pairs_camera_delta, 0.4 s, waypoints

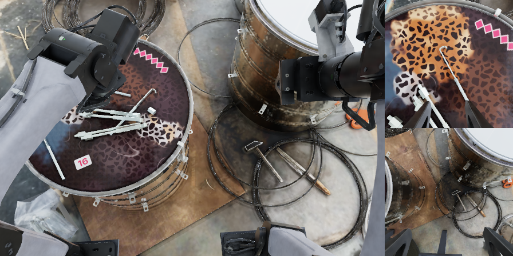R 201 -82 479, -7 -11 99, 100 -7 6, 92. L -215 -87 594, -38 -2 93, 69 -68 26, 45. Camera 1038, 1 -37 -93

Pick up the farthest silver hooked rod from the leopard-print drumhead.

L: position x=+11 y=-5 z=+8 rotation rx=+2.6 ry=-7.2 rz=-13.0 grip=-1
